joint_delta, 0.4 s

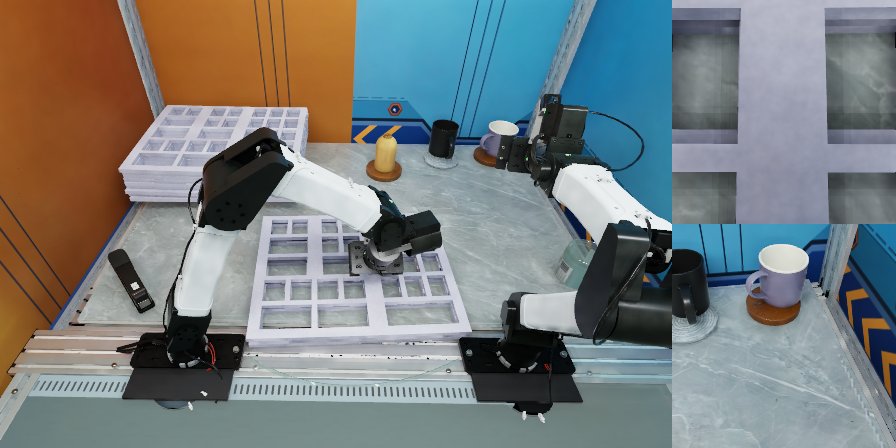R joints -8 55 43 -12 6 0, 334 -369 241, 89 -23 -39, -23 -97 4, 93. L joints -74 114 77 -46 -32 -75, 195 -44 37, 53 4 -84, 7 -100 -1, 61. Camera -385 33 676, 74 0 -67, 1 -100 1

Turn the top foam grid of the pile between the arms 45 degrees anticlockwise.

L500500500500500500457
